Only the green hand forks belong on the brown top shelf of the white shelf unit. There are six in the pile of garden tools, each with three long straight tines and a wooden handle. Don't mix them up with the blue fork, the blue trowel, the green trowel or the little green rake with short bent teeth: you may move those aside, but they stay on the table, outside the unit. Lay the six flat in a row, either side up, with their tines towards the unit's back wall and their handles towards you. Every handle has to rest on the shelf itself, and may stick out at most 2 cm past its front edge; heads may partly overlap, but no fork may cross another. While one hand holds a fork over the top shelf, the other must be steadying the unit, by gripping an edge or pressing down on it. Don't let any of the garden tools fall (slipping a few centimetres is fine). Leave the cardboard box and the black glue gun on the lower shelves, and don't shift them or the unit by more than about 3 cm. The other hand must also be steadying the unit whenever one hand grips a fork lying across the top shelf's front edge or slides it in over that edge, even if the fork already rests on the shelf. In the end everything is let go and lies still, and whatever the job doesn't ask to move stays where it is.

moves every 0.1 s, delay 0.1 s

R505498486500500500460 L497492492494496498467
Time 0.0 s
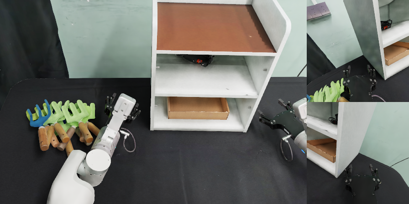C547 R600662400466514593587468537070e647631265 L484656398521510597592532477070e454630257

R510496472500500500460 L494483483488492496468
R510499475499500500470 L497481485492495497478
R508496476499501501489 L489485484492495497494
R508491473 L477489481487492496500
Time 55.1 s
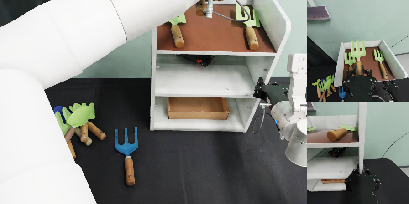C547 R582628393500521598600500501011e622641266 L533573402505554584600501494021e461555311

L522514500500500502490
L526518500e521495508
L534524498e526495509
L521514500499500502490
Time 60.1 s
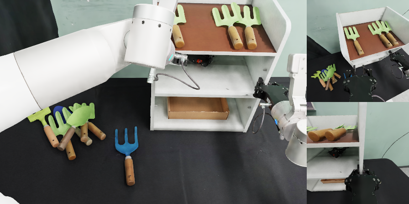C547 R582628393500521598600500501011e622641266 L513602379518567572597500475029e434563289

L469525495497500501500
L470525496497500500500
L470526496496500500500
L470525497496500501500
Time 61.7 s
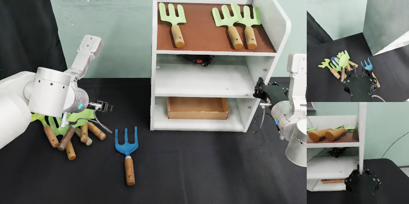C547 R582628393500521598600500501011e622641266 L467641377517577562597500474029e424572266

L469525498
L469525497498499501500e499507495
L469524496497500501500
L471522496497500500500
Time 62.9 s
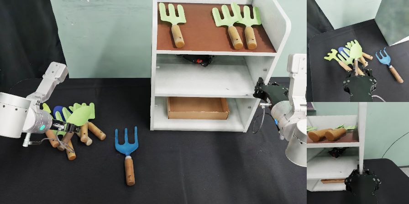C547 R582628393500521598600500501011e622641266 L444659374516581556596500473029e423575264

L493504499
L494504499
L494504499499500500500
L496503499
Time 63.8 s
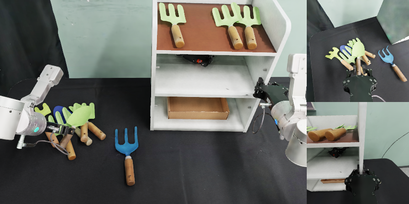C547 R582628393500521598600500501011e622641266 L440662373515582555596500473030e423575264

L503519507
L501511504
L501510503
L501509504
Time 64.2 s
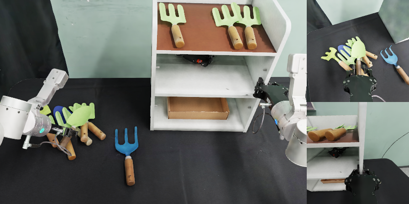C547 R582628393500521598600500501011e622641266 L441668376515583553596500472034e425577269

L501510503499500500500
L501508502
L501507502
L501508502
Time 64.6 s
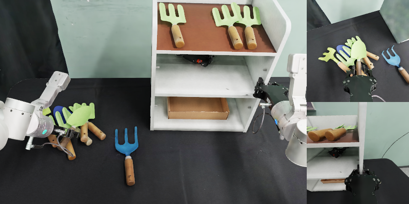C547 R582628393500521598600500501011e622641266 L441671377515584553596500472034e426578272

L501508502
L501506501499500500500
L500503501
hold
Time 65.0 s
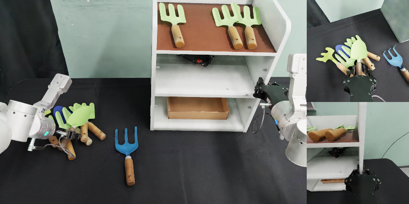C547 R582628393500521598600500501011e622641266 L441673377515584552596500472034e426579273

hold
hold
hold
L500500500500500500465
L500500500500500500465
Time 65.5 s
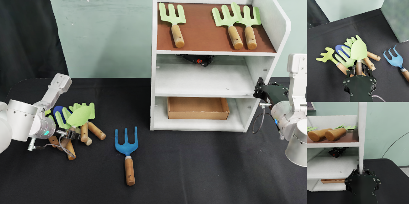C547 R582628393500521598600500501011e622641266 L441673378515584552596500472029e427579274

L500500500500500500477
L500500500500500500480
L500500500500500500480
L500500500500500500480
L500487500
L500474500
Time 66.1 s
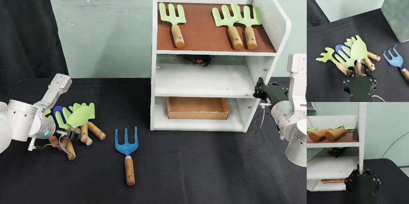C547 R582628393500521598600500501011e622641266 L441673377515584552596500472021e426579273

L500458503
L500450504
L500465504
L500484504
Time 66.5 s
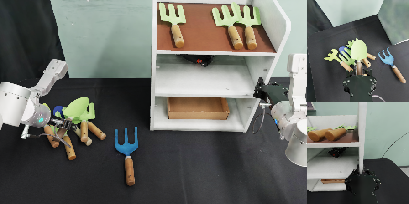C547 R582628393500521598600500501011e622641266 L441659377515585551596500472021e425575269

L500498500
L499498501
L499498501
L499498501
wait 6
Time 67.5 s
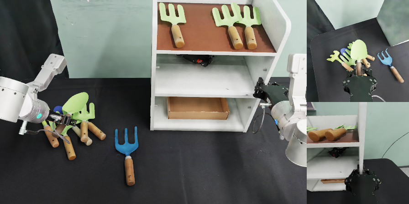C547 R582628393500521598600500501011e622641266 L441657377515584552596500472021e424575269

L513502493
L526503485499500501490
L533505481
L527503475499500501490
L520502469
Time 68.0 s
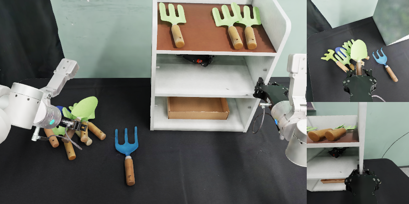C547 R582628393500521598600500501011e622641266 L450658372513584552596501473021e424575265

L518502466498499500490
L515501465
L513501463499499500490
L510501463
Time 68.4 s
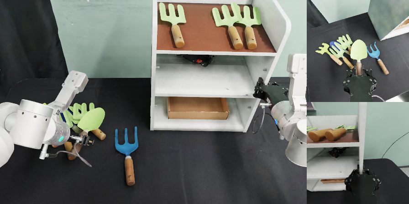C547 R582628393500521598600500500011e622641266 L456657361512585551597502474021e422574257

L509502462500498500490
L507503462
L507504461500498499490
L505508463500496499490
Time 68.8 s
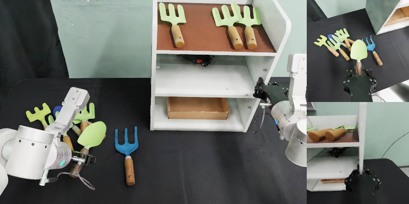C547 R582628393500521598600500500011e622641266 L460657347511585552597502476021e421572245

L503513462500496499490
L503515463500496499490
L500523477501496498490
L499529490501496498490
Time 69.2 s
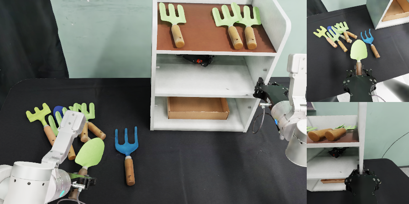C547 R582628393500521598600500500011e622641266 L461661333509583556598501482021e423569235

L497529494499497499490e497500516
L498523496499498499490
L499519497
L500516497
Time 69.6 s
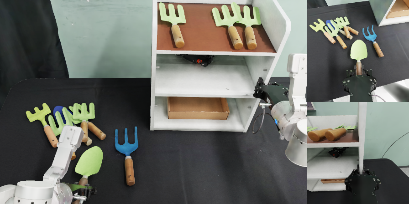C547 R582628393500521598600500500011e622641266 L460670332508582557599500486021e422569238

L500514497
L500511498
L500510498
L500510498
